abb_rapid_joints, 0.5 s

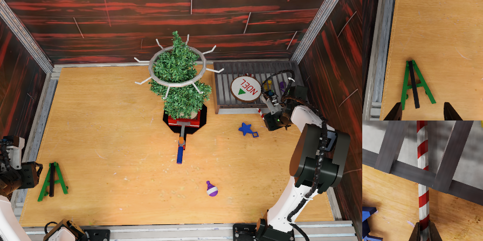R joints -13 117 75 -31 -15 -35, 425 -395 28, 35 15 -92, 34 -94 -3, 10. L joints 47 55 54 -62 23 36, 199 413 207, 57 5 -82, 7 -100 0, 42. Camera -20 -46 924, 46 0 -89, -2 -100 -2
T_ROB_R: MoveAbsJ [-13.3,116.5,75.3,-31.3,-14.8,-35.2], vmax, fine, tool0;
T_ROB_R: g_MoveTo 10.1;
T_ROB_L: MoveAbsJ [46.7,54.6,54.2,-62.3,22.9,35.8], vmax, fine, tool0;
T_ROB_L: g_MoveTo 41.7;

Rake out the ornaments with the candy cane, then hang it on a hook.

T_ROB_R: MoveAbsJ [-15.0,118.3,78.6,-32.8,-13.7,-36.9], vmax, fine, tool0;
T_ROB_R: g_MoveTo 0.0;
T_ROB_L: g_MoveTo 41.1;
